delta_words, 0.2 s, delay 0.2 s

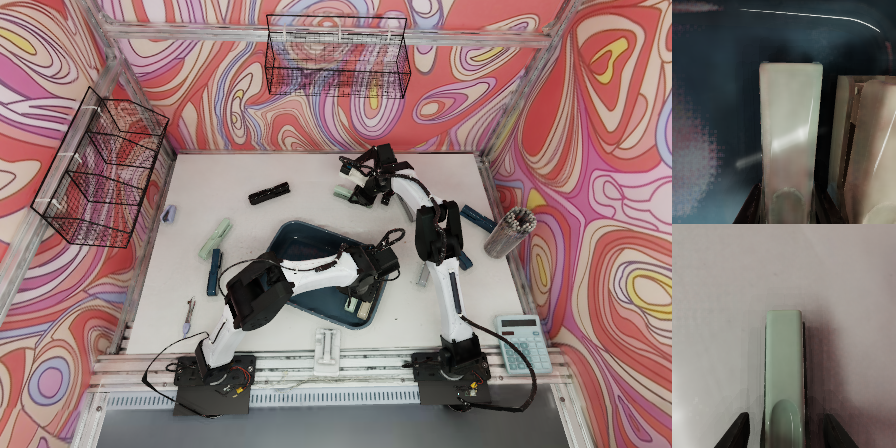R 87 955 699, -54 81 23, 43 2 90, 43. L 85 959 363, 5 99 16, 93 1 -37, 33. Camera 980, 2 85 52, 100 -3 0

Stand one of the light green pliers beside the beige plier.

R left 2 down 11 away 3 tipaway 1 cw 1 close 35 L left 3 up 40 tipaway 0 close 1
